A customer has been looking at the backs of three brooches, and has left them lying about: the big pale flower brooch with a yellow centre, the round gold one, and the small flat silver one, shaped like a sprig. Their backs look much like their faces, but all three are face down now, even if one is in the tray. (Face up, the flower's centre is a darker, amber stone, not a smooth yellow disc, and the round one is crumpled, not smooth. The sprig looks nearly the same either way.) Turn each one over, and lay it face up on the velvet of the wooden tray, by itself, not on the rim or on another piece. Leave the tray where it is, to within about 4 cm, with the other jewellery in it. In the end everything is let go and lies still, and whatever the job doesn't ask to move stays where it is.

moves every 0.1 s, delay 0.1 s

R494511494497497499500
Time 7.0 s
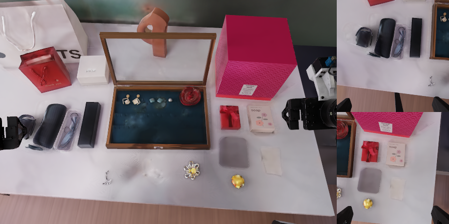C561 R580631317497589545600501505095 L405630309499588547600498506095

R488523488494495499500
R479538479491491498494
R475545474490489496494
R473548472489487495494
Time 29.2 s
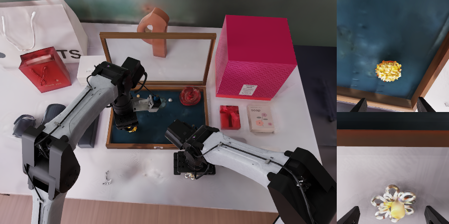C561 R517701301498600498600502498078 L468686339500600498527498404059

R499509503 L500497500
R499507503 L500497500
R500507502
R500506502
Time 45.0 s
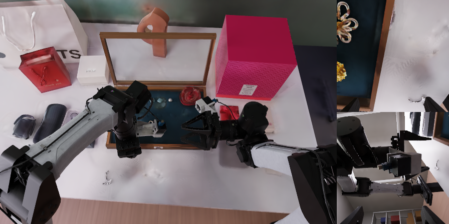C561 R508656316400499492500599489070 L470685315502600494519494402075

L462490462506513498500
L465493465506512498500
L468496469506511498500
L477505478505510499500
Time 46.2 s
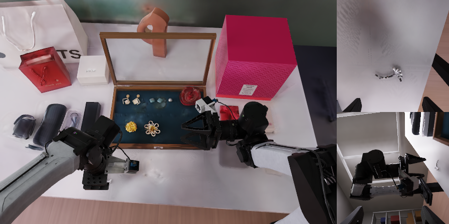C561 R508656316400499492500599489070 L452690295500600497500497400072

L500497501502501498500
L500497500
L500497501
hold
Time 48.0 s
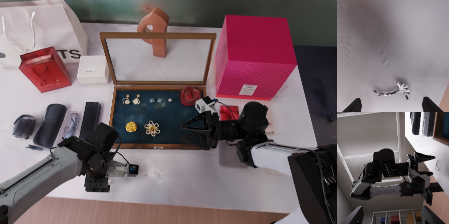C561 R508656316400499492500599489070 L451700295501600501498501400072

L500513500
L500513500
L500513500
L500512500
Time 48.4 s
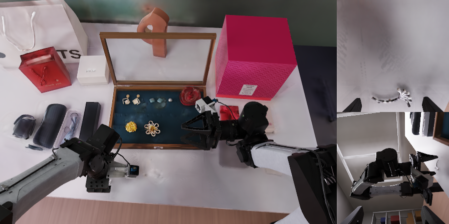C561 R508656316400499492500599489070 L451703296502600501498501400072

L500509500
L500507500
L500507498
L499507498
L499507498
L499507498
L499507498
L499507498498501501494
L499507498498500501494
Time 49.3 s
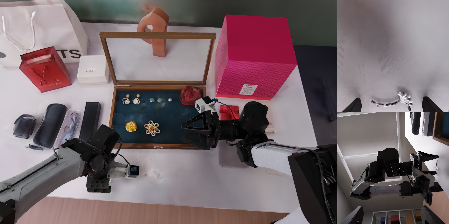C561 R508656316400499492500599489070 L451703296502600501498501400070

L499507499498500501489
L499507500499500501489
L500506502500500501489
L500506503500500501489
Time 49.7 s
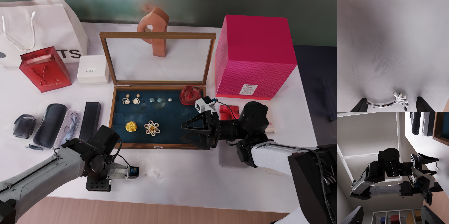C561 R508656316400499492500599489070 L451704294502600498498498400056

L499506503500500502489
L499506503501500502489
L499506503501500502489
L499506503500500501489
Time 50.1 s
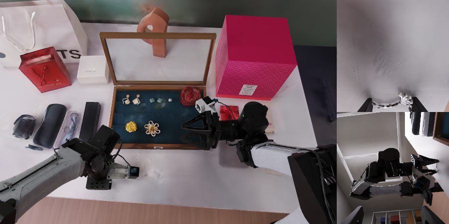C561 R508656316400499492500599489070 L451704294502600498498498400046

L499506503500500501494
L499506503500500501494
L499506503501500502494
L499506503501500502504
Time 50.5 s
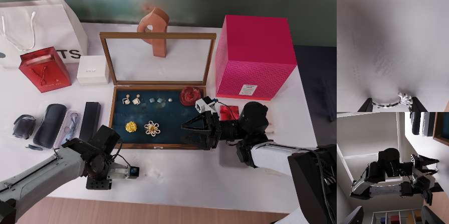C561 R508656316400499492500599489070 L451704294502600498498498400046

L499506503
L499506502
L499506503
L499506503
L499506502
L499506502
L500491503500500498500
L501476503500500496500
L501472503501500496500
L507463504502500487500
L512458503502501480500
R500500500500500500505 L517457503501501474500
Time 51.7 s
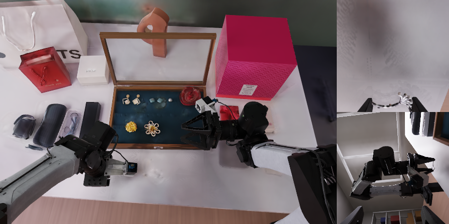C561 R508656316400499492500599489070 L451698297508600500499500400046

R500500500500500500505 L524457505501503471500
L530459505501504470500
L533460505501504469500
L536460507501503468500
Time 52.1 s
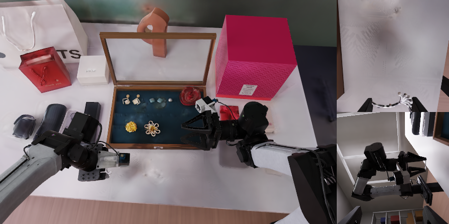C561 R508656316400499492500599489074 L455689299531595501500501400046

L537459509502503467500
L539459512504503467500
L540459514505502466500
L540459515505502466500
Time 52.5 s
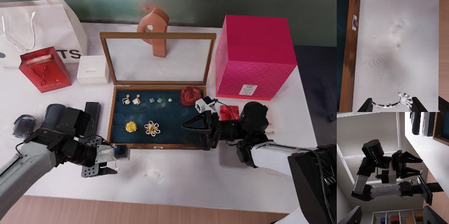C561 R508656316400499492500599489074 L463682301556583501500501400046

L539460515504502466500
L538462513502501466500
L537464512500501466500
R496500499506500501500 L536465512500501466500
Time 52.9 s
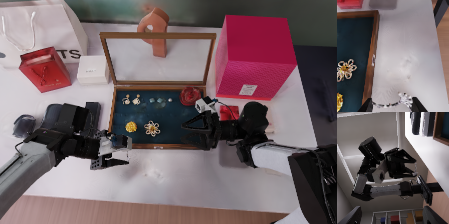C561 R508656316400499492500599489074 L473674306577564504500506400046

R492501497513500501500 L536463513501502466500
R488501496518501502500 L536462513502502466500
R486504495521501502500 L535460513502503466500
R487505497522502502500 L535459511503503468500
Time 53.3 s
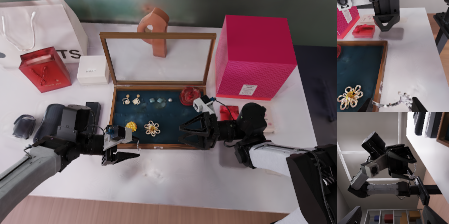C561 R506655315401499490499600500074 L481669310592539506505505400046

R487507498522503502500 L533458511504504470500
R481509499518503501500 L531459509506503472500
R478510498514503500500 L528461507507503474500
R481511500508503500500 L521464502507503480500
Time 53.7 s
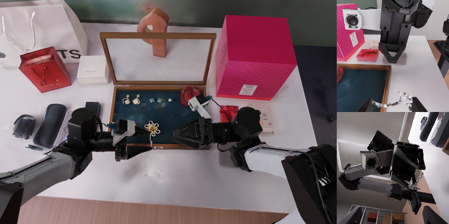C561 R501654312401498490495598521074 L489665314599515507506502400046

R484511503504503499500 L512466500507503486500
R485511506501503499500 L506469498507502490500
R485509506 L504478497505502494500
R486508506 L504485497503502496500
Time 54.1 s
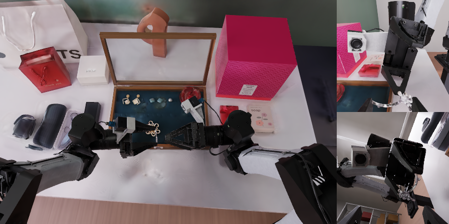C561 R497655311401498490495596526074 L492659315600502506506505400046

R490507506 L504490497502502498500
R490508506 L503491497502502498500
R489508506 L503493497
R488508506 L502494498
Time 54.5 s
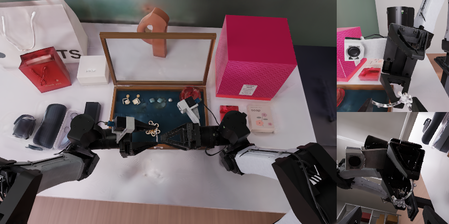C561 R494655311401497490495596527074 L493657315600501505505506400046

R488508506 L502495500
R491509506 L501497501
R494510506498502498500 L500497501
R496510506498502498500 L500497501
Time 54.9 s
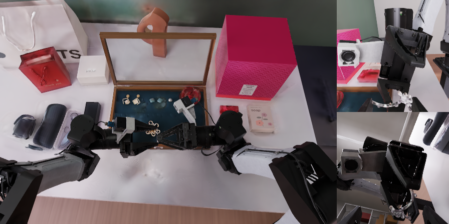C561 R491655311401497490494596528074 L493657314600500504504506400046

R496510505 L500497501
R496510505 L500497501
R496510504 L500498501
R497508504
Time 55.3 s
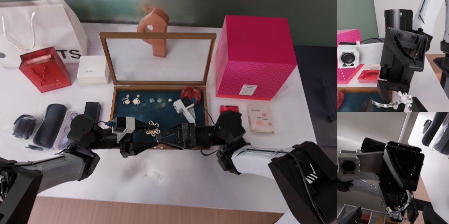C561 R491656311400498491495596527074 L493656314600500504504507400046

R499505503
R499501501
R500500500
hold
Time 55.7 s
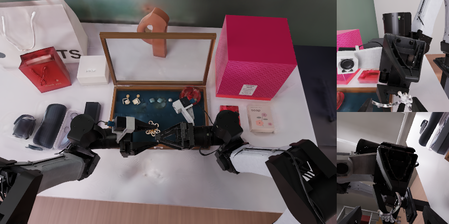C561 R490657312400499492497596526074 L493656314600500504504507400046

R500500500500500500494
R500500500500500500494
R500500500500500500489
R500500500500500500489
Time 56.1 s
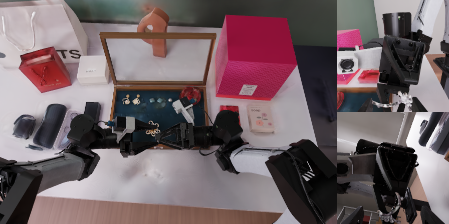C561 R490657312400499492497596526067 L493656314600500504504507400046

R500500500500500500489
R500500500500500500489
R500500500500500500489
R500500500500500500489
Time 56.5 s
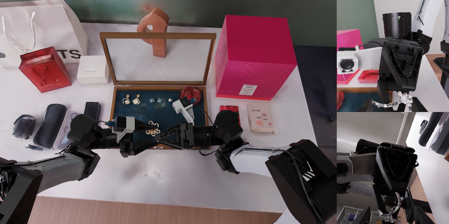C561 R490657312400499492497596526051 L493656314600500504504507400046

R500500500500500500489
R500500500500500500489
R500500500500500500489
R500500500500500500489
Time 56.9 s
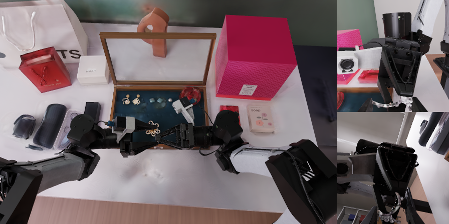C561 R490657312400499492497596526035 L493656314600500504504507400046

R500500500500500500489
R500500500500500500489
R501501500500500500489 L500498500
R500501500500500500494 L500498500
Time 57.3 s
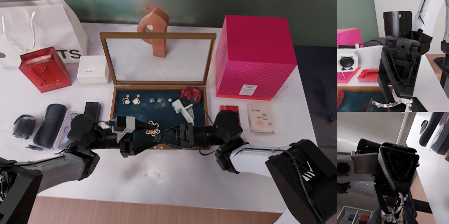C561 R490657312400499492497596527026 L493657315600500505505506400046

R500501500500500500494 L500498500
R501501500500500500494 L500498500
R500501500500500500504 L500498500
R500501500 L500498500
L500498500
L500498500
hold
L500498500
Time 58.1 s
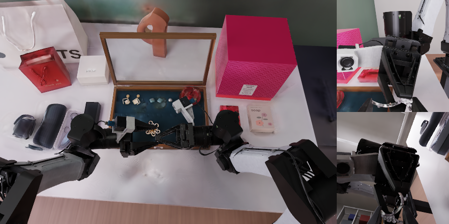C561 R490657312400499492496596527026 L493657315600500505505506400046

L500498500
hold
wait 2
L500499500500500500518
L500499500500500500518
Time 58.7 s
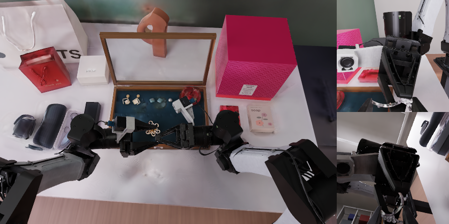C561 R490657312400498492496596527026 L493656315600500505505507400049

L500500499499500500512
R501498499 L500506499497500501500
R501497499 L500509500496499501500
R501497499 L500509500496499501500
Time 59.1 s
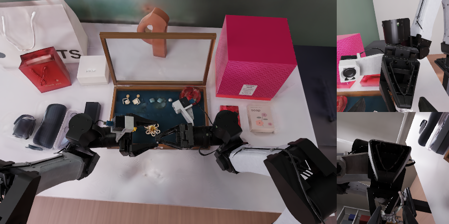C561 R490658312400499492497597526026 L493654315600498504504511401063

R508499500501499495500 L486509499496499503500
R516501502502499490500 L471508499496498505500
R518502503503497486500 L461507498496496509500
R518502506504497484500 L457503498498494512500
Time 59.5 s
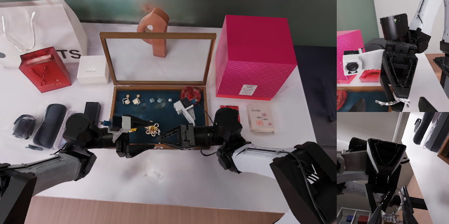C561 R492659313400505493503597526026 L489655315600501506506508400063

R516509506503495481500 L460506495498494514500
R516518503501494478500 L461513494495494516500
R519522502500494475500 L459516497494494517500
R521525502500494473500 L456514497493494518500
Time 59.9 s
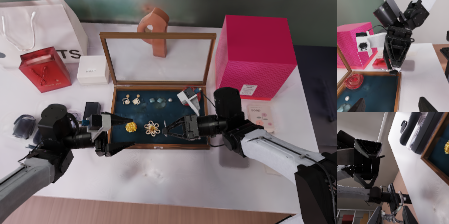C561 R496659319403522493519592533026 L476652316598512516515512402063

R521528502499495472500 L454513494493493519500
R521533501497496472500 L453513491493493519500
R519530497496496477500 L463514488493495517500
R519526499497496476500 L466513487493495516500
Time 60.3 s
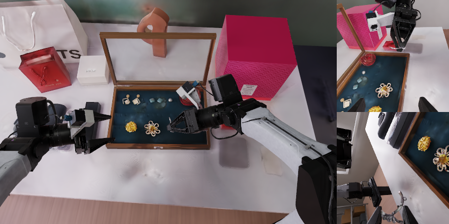C561 R500664323412546491540584538026 L461652319592528526523513403063

R520523504499497475500 L467511488494496515500
R521521509501497473500 L476508489496497511500
R522522510501497472500 L486505491497499507500
R523524509500497471500 L496506490497501504500
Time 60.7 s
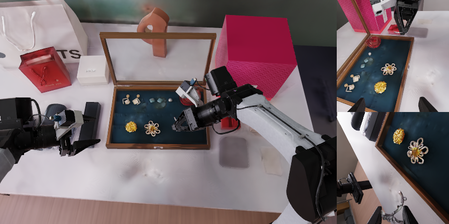C561 R505670327425566492557571542026 L452654318586540530527513405063

R523525508500497470500 L499503493497501502500
R521526506499496470500 L500501494
R520526505500496470500 L500500496
R520527505500497470500 L499499497
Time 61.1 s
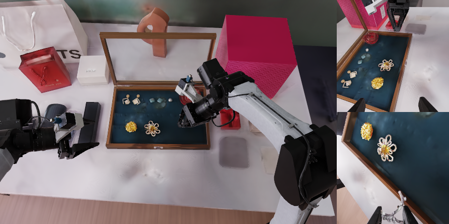C561 R510677332446584493573550546026 L451656316586543529526511404063

R520528504500497469500 L500499498
R518528503500498469500
R517528503501498469500
R516529501501499471500
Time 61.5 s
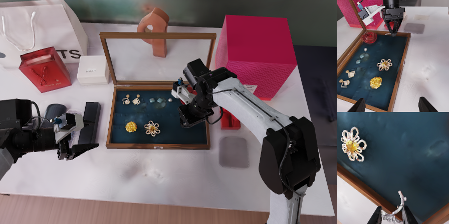C561 R513685336473596496582526551026 L451655315586544528526511404063

R516528500501500474500
R513521499500501480500
R511517499499502487500
R508513500499503493500
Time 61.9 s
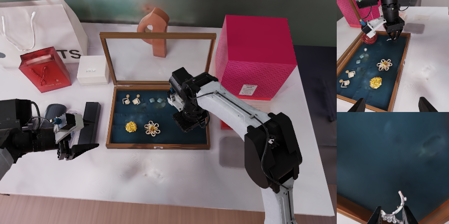C561 R515694336495600498583506555026 L452655315586544528526511404063

R505512499499503496500
R503514498498504497500
R503515496498503498500
R503517494497503498500
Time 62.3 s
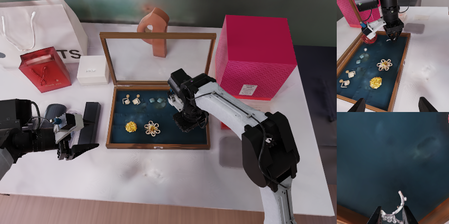C561 R516695337498600500584502555026 L452655315586544528526511404063

R503517494497503498500
R502516495497503498500
R502515495497503498500
R503513494497503498500
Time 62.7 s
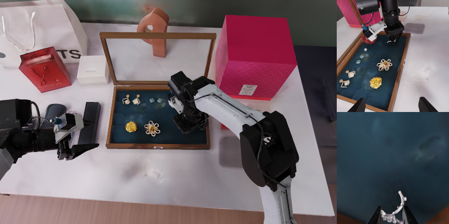C561 R516698337498600500584502555026 L452655315586544528526511404063

R503510494496503498500
R503508494496503498518
R502508494496503498518
R502507494497503498512
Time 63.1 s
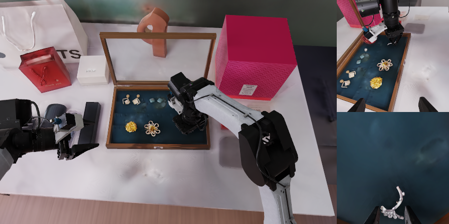C561 R516699337498600500584502555037 L451655316586544528526511404063

R502505494497503499500
R502502495498502499500
R502502495
R501502496
